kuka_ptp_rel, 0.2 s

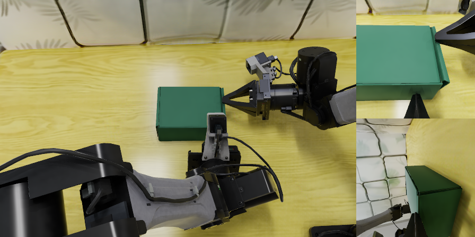R joints 15 110 37 39 -64 57, 309 -69 69, 13 96 -24, -3 -24 -97, 0. L joints -77 112 55 -6 -55 -61, 226 -24 38, 86 -6 -51, -6 -100 2, 0. Camera 5 65 635, 42 -3 -91, -5 -100 1

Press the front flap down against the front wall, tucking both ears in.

L: PTP_REL {A1 0.06, A2 -0.08, A3 0.05, A4 -1.03, A5 0.47, A6 -0.52}
